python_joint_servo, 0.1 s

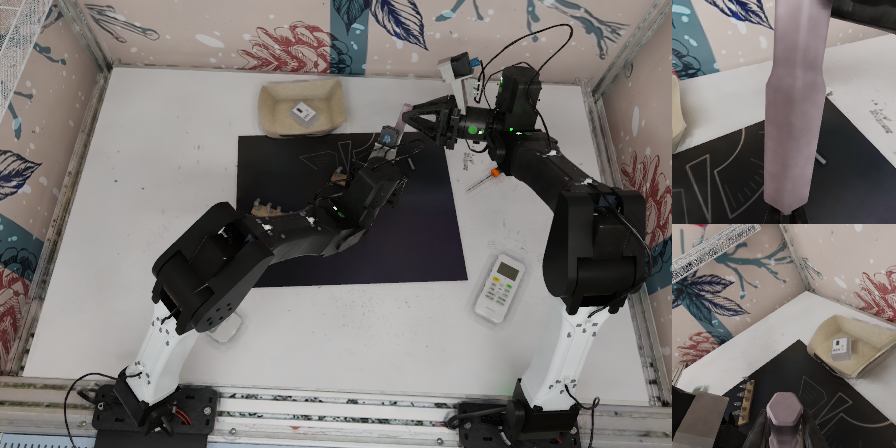R joints 5 123 87 10 -70 3, 500 -103 189, 22 96 -15, 84 -26 -47, 19. L joints -46 126 79 20 -23 -11, 458 -72 95, 85 -31 -42, -35 -94 -1, 5. Camera -41 17 891, 42 0 -91, 5 -100 2
right.servo_j([0.086, 2.147, 1.522, 0.169, -1.224, 0.052])
right.gripper.move(0.019)
left.servo_j([-0.804, 2.195, 1.377, 0.341, -0.397, -0.197])
left.gripper.move(0.005)

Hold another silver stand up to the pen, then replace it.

right.gripper.move(0.007)
left.servo_j([-0.804, 2.185, 1.368, 0.344, -0.396, -0.196])
left.gripper.move(0.002)
